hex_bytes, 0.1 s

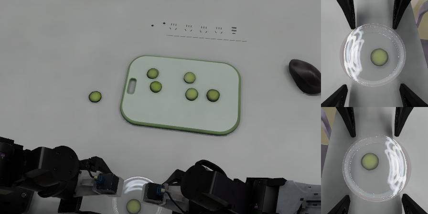R 1 703 121, -68 73 10, 14 0 99, 79. L -118 700 138, 68 73 -9, -13 0 -99, 79. Camera 723, -1 89 45, 100 1 0

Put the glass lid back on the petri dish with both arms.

7B67EE7A180D7887FF19A7B38157A87EA7877F81A8
